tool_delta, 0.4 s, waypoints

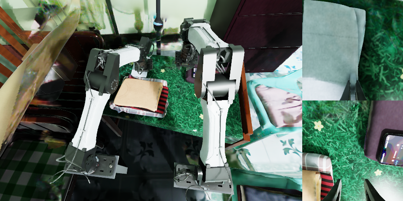R 137 552 496, -1 99 14, 100 2 -10, 38. L -70 660 595, 5 91 40, 100 -4 -3, 9. Camera 686, -5 87 49, 100 5 0

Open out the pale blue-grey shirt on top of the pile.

R499500500500500500501 L504529483500500500491
